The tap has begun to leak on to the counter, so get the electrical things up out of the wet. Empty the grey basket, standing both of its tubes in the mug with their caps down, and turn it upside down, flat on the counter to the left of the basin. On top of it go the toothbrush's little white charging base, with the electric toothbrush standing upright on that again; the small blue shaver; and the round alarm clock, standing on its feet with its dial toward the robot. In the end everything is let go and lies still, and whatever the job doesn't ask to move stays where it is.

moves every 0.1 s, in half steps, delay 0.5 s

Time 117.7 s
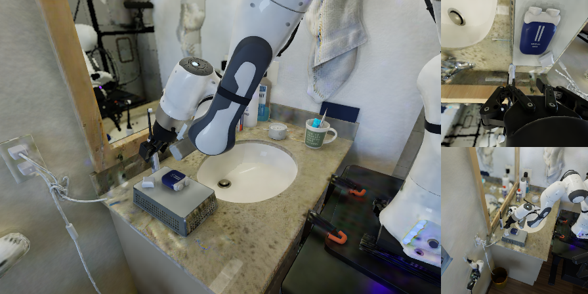C531 R450597405453582531443499418061e555475350

R503500522504502507500
R501500521504502507500
R503500522504502507500
R501502521503502505500
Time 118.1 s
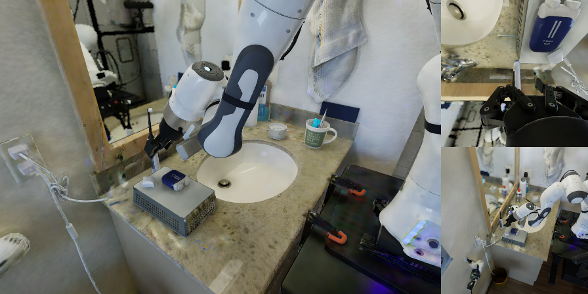C531 R452597411448578535443499418061e554476350

R501502516
R499500510
R500500507
R500498507
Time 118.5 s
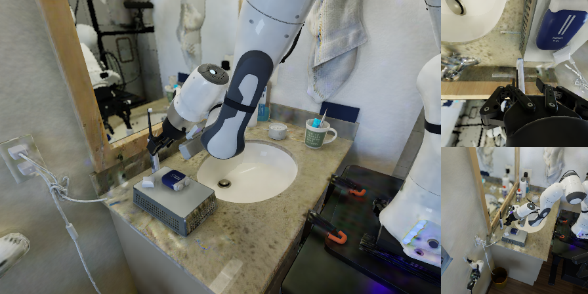C531 R452597413446576536443498418061e553477351

R500500507
R500500507
R500500507
R499500506
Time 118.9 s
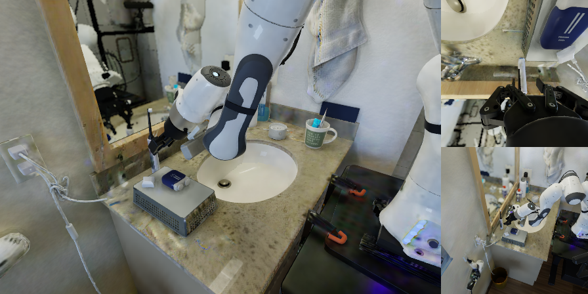C531 R452597414445575537443499418061e553478351

hold
hold
hold
hold
hold
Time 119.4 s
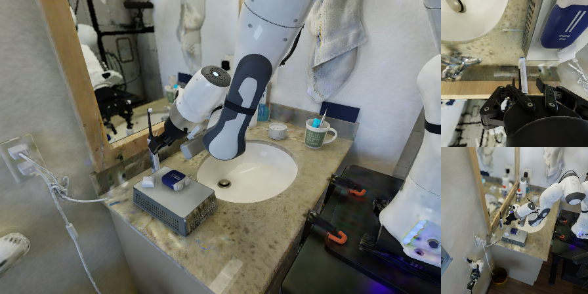C531 R452597415445575537442498419061e553478351

hold
hold
hold
hold
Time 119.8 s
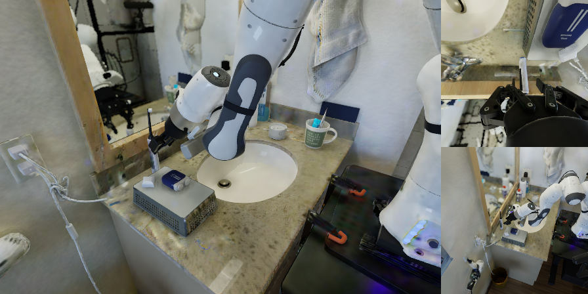C531 R453597416445575538442498419061e553478351

hold
R482504512
R466512525
R457518533
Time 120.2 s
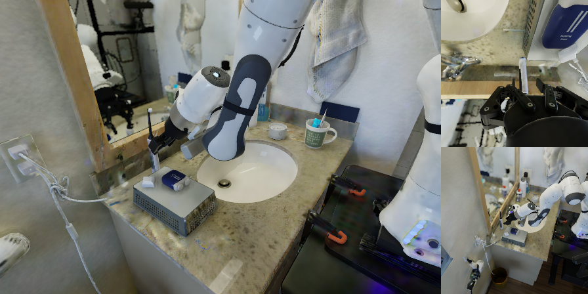C531 R452597415445575538442498419061e553478351

R455524537
R460526533
R464524526
R473520517
R480516510
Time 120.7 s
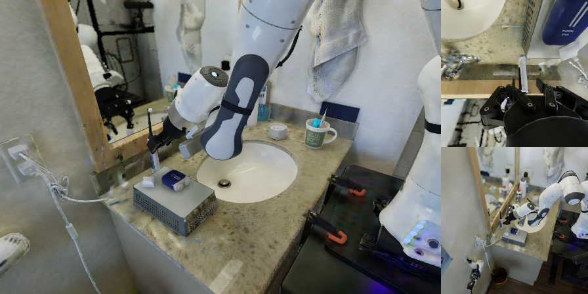C531 R449597417444574537442497418061e552480353

R489514505
R494512502
R497510499
R500510500
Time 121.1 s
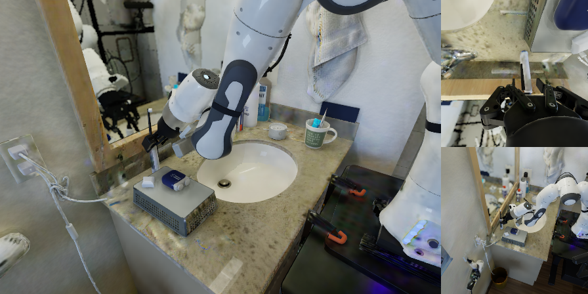C531 R444599422444573538442497419061e549483356

R502510499
R500508500
R499504498501500497460
R499502498499500498460
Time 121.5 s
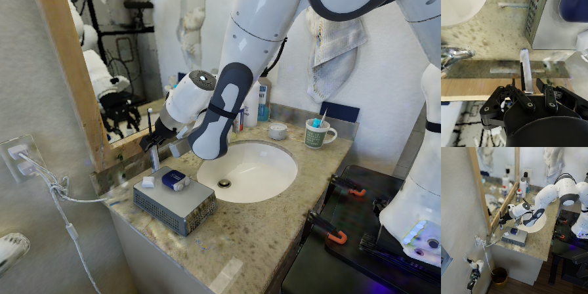C531 R443599422443573538442497419061e549485357

R502502499500500500460
R502500499500500500460
R502500499500500500461
R501500502500500500470
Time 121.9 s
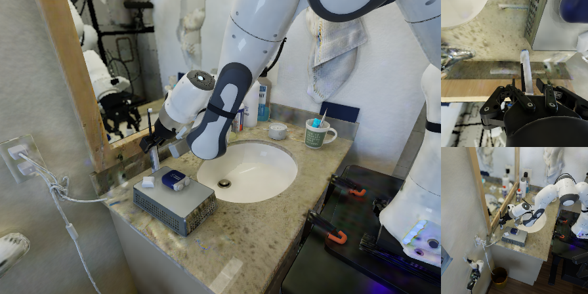C531 R443600422445574538442498419060e548485357

R501500502498502501471
R503500501498502501471
hold
hold
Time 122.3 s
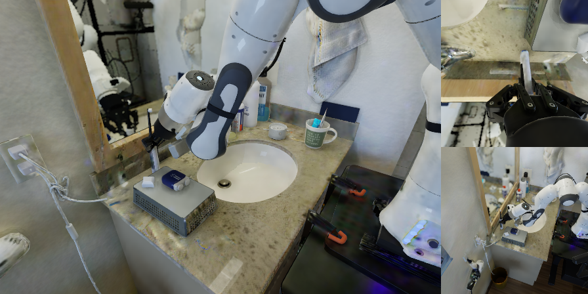C531 R443601422445575537442499418030e548485357

hold
hold
R505478497
R508456495
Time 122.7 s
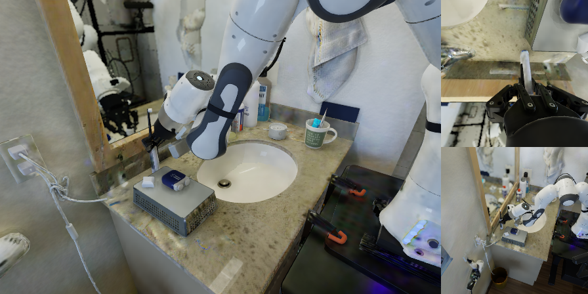C531 R443601422445575537442498418030e548485357

R508456495
R508458495
R512468492
R514478493
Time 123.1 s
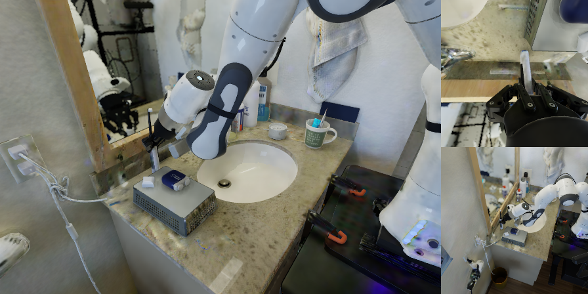C531 R443601422445575537442498419030e549485357

R516482492
R514484493
R512484492
R510486493
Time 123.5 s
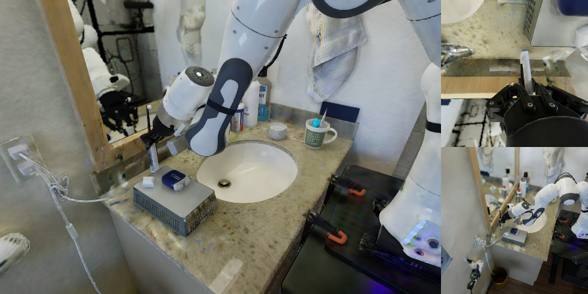C531 R442597423444574538442497419030e549484357

R506490494
R502496496
hold
R499504503
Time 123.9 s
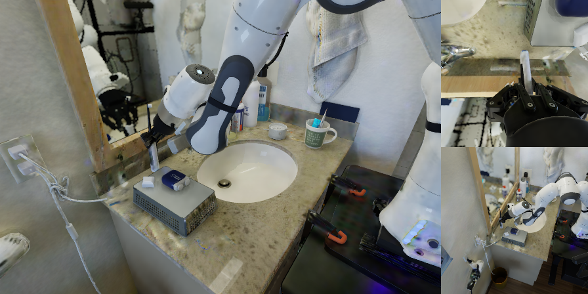C531 R443596422445575537441497419030e550482357

R498504504
R496502505
R495502503
R495502503
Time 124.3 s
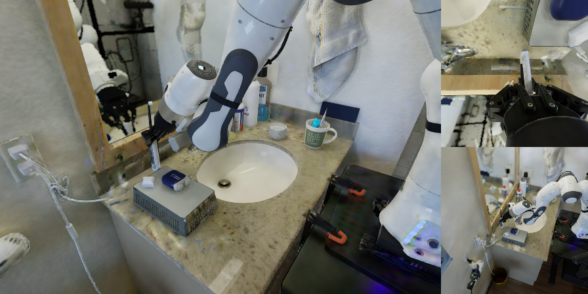C531 R444595421445575537441497419030e551480357

R495502503
R495502503
R495502503
R498462501
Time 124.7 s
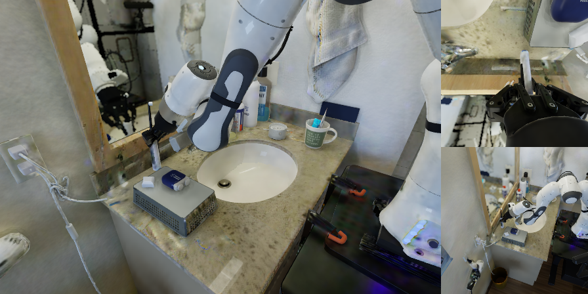C531 R444595421445575537442498419030e552480356

R501424497
R504394488
R510376475
R517394446
R524418420
R527454428
R525482417
R525496417
R522500416
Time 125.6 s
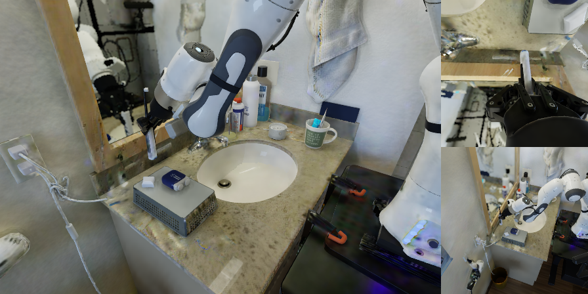C531 R442579421444573539442499418030e557474353

R516498432496504501490
R514496441495506503490
R512494452495506503490
R512494459495506503490
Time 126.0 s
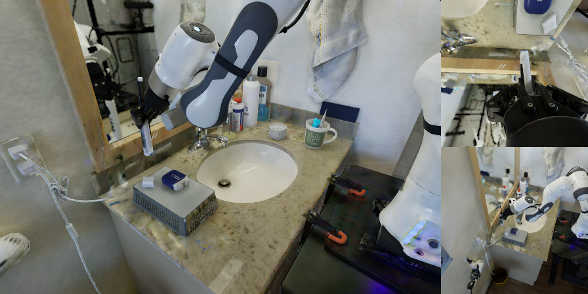C531 R443574410445574538444500417030e562468345

R508496461497506502490
R507496467497506502490
R505496471497506502490
R502496475495504503490
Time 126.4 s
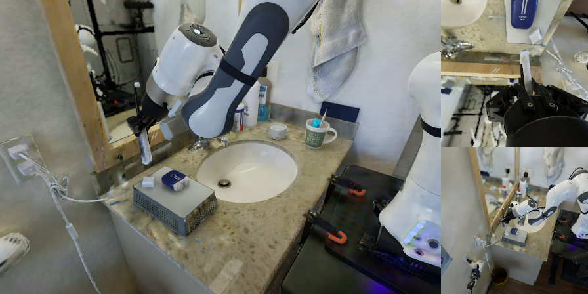C531 R445574400445574538444500417030e563467337

R500498478495504503490
R501498480495506503490
R501496480497506502490
R501496483497506502490
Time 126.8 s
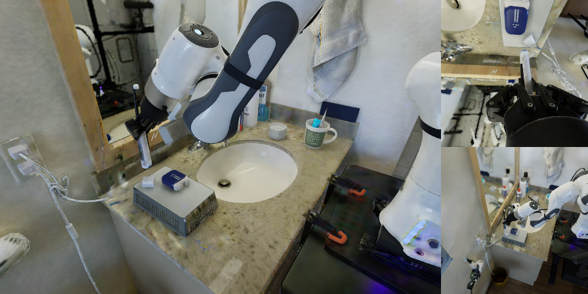C531 R446574394445575538444500417030e564467333

R500496488498504504490
R498498494498504504490
R499498498498506504490
R497496499498506504490
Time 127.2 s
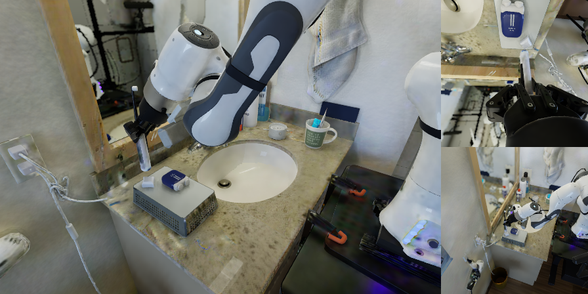C531 R446574392445575537444500417030e565467331

R497496499496504505490
R496498498
hold
hold
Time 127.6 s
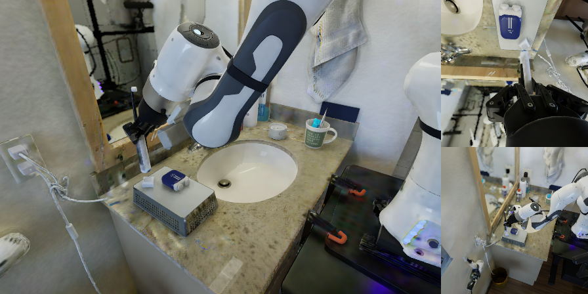C531 R446574390446575537444500417030e565467330

R496500498
R496500498
hold
hold
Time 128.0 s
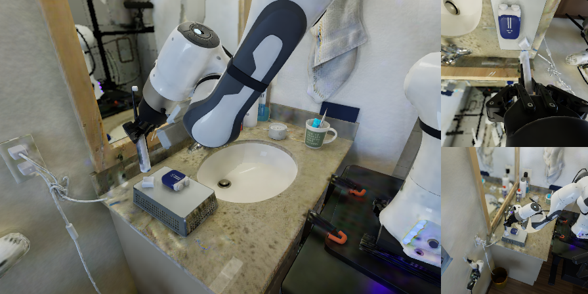C531 R446574391445575538442499419030e565467330

hold
hold
hold
hold
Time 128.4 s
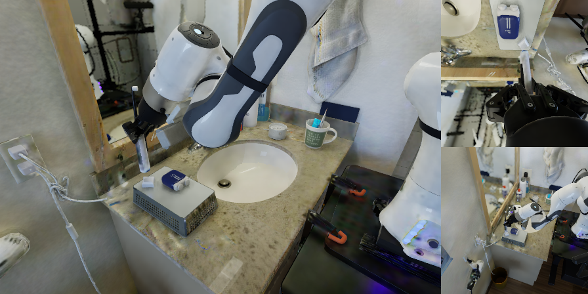C531 R446574390445575537442498419030e565467330

hold
hold
R502510496
R507520496
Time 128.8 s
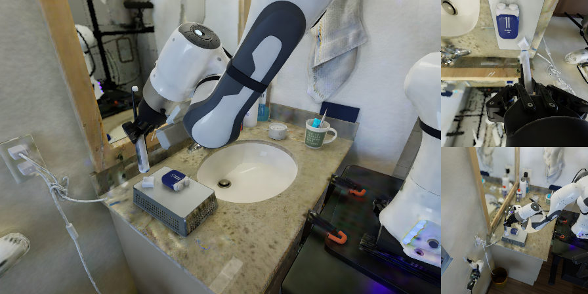C531 R446574390445574537442498419030e565467330

R507526496
R506524498
R506522501
R502520503
R501522502
R501524502
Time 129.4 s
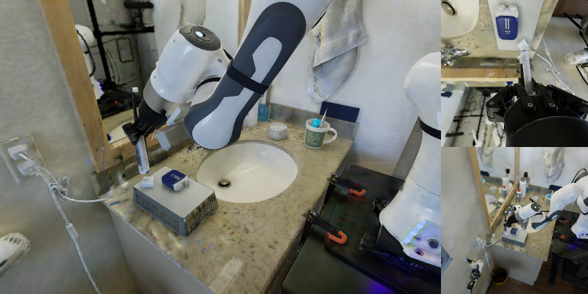C531 R446575389444575537442497418030e565467330

R501524502
R501520502
R501514504
R501508504
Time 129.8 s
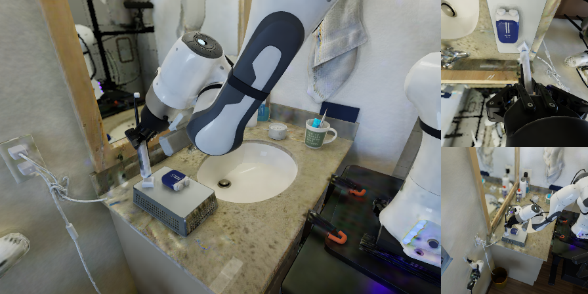C531 R447578389444575537443498418030e564468330

R499504503
R499504503
R499504503
R499504503
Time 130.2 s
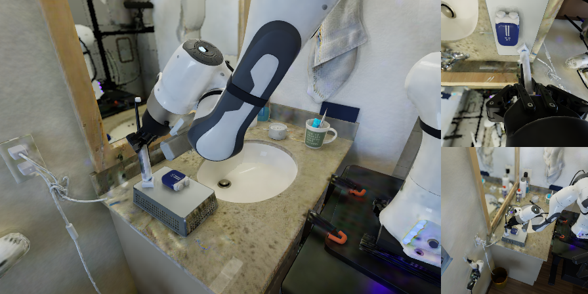C531 R447580389444575537443498418030e562469330

R498504501
hold
hold
hold
hold
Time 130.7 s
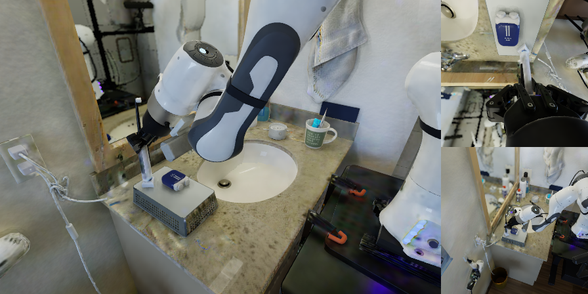C531 R447581389444574537443498418030e562470330

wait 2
R500502500502502499517
R500502500502502499517
R500502500502500499517
R500500500502500499510
R498494501
R498490501
R501490502
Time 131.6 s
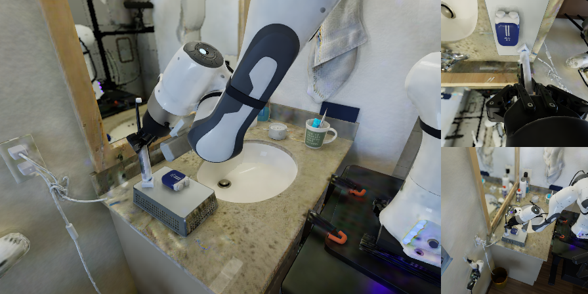C531 R447581389444574537442497419036e562470330

R503494501
R504498499
R503500498
R503500498
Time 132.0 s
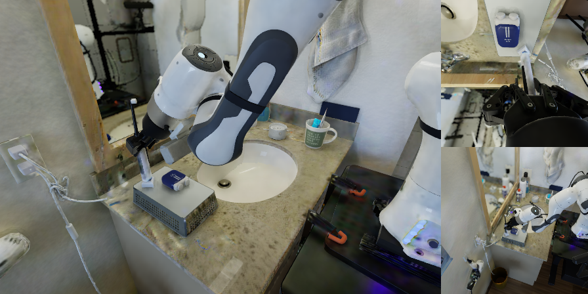C531 R446582389445574538442498419047e561471329

R503500498
R526494481499500498524
R547488462499500498524
R570484450499500498520
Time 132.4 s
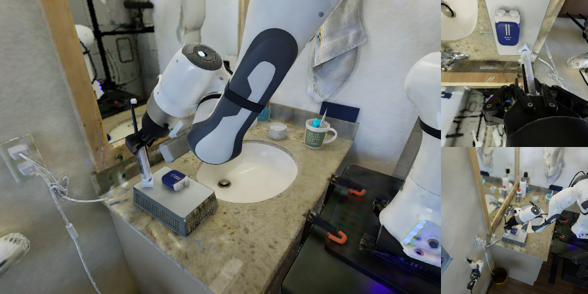C531 R446581390444574538442498419047e561471328

R586484442496500498512
R599488462492500495500
R608490487491500494500
R607494521487500492517
R604496542486500490517
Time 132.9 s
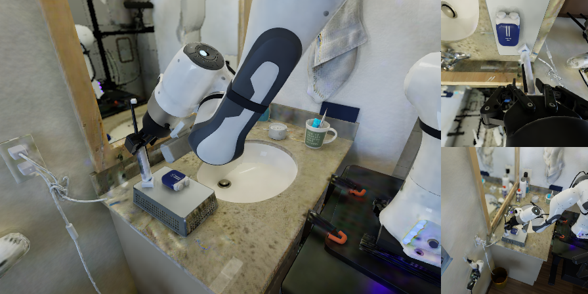C531 R448580388445573539442499419063e563470326

R595498548486496490514
R588498550485494488505
R583498551485494488500
R582496552485492488500
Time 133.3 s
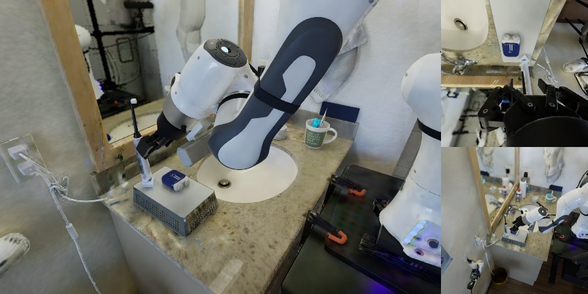C531 R462579384448576539439500421073e571465322

R561494534489492490500
R560494533489490490500
R562496536489492490500
R571498547489492490500
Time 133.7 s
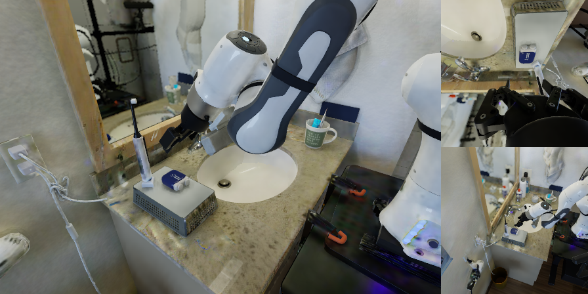C531 R475581394454580537436499423088e576459330

R556494538491492494500
R558492541490492495500
R561492542488492493500
R568494549487492492500
